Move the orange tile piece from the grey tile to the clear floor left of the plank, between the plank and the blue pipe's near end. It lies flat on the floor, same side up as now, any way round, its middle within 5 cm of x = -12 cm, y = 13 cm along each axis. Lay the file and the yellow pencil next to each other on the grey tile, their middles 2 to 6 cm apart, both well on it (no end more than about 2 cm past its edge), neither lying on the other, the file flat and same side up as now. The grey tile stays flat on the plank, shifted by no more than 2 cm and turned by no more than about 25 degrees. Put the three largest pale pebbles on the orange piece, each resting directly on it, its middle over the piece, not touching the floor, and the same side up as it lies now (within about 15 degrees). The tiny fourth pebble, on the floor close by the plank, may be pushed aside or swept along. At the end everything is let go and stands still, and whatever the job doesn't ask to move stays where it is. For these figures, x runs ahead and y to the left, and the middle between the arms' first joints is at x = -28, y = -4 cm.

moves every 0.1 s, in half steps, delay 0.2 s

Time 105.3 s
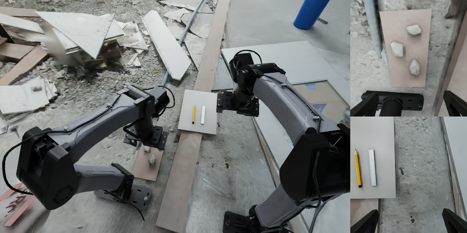C554 R552643358506595529599499484092 L474658330499600499598501479091

hold
hold
hold
hold
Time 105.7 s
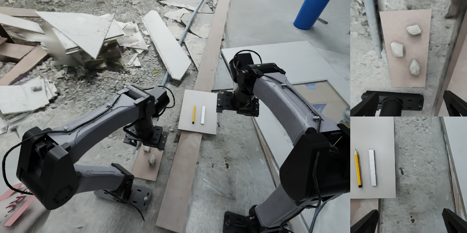C554 R552643358506595529599499484092 L474658330499600499598501479091

hold
hold
hold
hold
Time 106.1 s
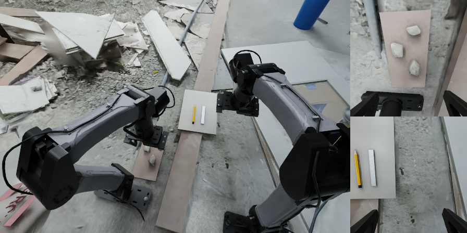C554 R552643358506595529599499484092 L474658331499600499598501479091

done
